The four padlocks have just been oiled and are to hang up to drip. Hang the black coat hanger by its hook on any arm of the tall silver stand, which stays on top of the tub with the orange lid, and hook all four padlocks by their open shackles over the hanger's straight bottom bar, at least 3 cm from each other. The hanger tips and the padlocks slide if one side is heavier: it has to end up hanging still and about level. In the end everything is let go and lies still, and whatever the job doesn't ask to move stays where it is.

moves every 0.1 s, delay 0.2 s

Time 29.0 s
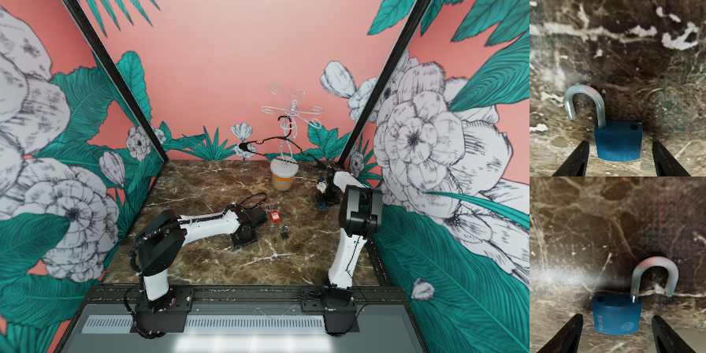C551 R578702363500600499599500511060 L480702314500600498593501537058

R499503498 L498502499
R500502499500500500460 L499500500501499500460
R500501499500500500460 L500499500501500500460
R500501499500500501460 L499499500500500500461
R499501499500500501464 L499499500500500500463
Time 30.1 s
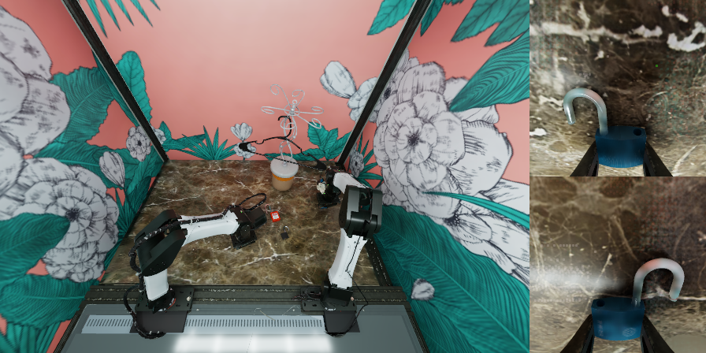C551 R577703362500600500599500511037 L480703314500600498593500537037

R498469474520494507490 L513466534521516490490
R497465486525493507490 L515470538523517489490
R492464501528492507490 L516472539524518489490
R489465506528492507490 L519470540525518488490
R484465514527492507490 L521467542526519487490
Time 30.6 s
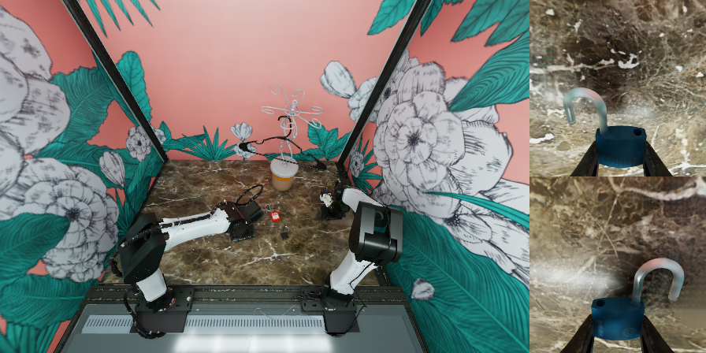C551 R576699343491599510599507515037 L481694320511599512597487521037

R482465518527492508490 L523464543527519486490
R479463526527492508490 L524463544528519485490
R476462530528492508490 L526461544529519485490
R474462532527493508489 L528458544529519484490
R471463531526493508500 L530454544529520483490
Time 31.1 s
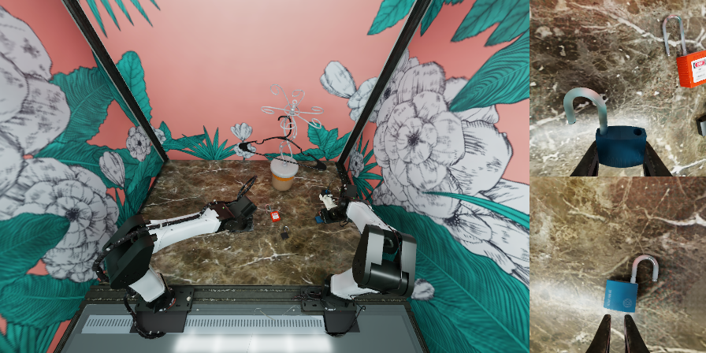C551 R569691343481592533596512524005 L483690331526592529597474497037

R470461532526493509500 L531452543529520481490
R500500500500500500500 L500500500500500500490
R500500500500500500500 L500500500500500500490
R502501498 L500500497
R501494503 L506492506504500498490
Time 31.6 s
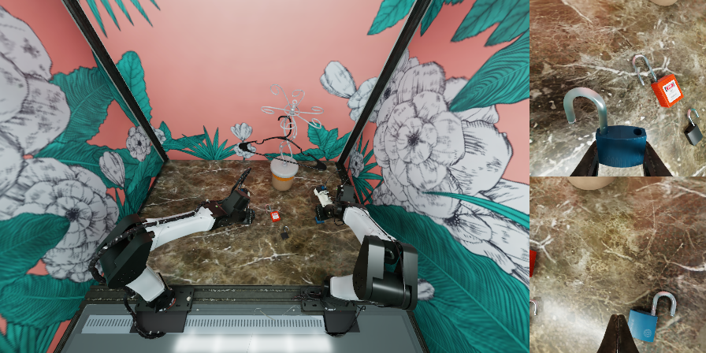C551 R561687348472584546594514532000 L484688339537585537593469479037

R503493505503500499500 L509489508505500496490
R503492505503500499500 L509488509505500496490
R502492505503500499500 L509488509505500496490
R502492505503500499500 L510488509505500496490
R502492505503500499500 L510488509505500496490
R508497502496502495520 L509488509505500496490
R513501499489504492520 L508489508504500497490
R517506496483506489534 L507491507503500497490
